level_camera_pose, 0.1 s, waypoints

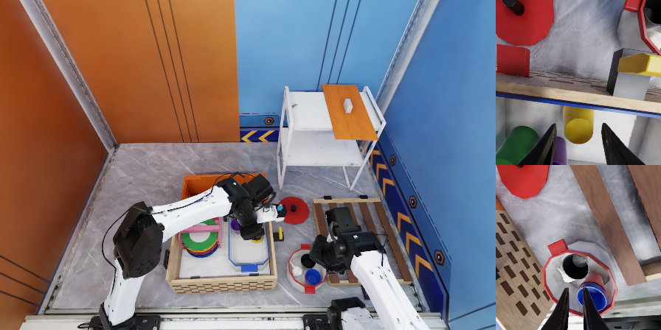R 204 789 312, -19 95 26, 84 29 -45, 15. L 20 792 404, 26 96 5, 18 0 -98, 50. Camera 891, -1 76 65, 100 1 0
R551697328481595526584529455015 L505698351526596505518500402050

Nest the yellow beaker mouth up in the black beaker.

R551697328482595525584528454014 L506700352526596506519501402050
